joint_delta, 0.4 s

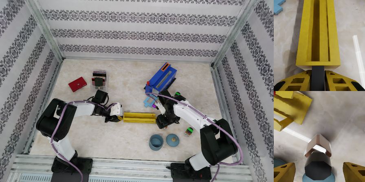R joints 28 90 57 -56 0 -2, 235 -182 67, 2 1 -100, 49 -87 0, 56. L joints -21 103 45 -8 46 60, 274 77 30, 2 -76 -65, -100 0 -2, 12. Camera -121 -27 954, 53 2 -85, 5 -100 1

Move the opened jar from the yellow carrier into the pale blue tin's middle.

R501503503494501504457 L499500505482496495488
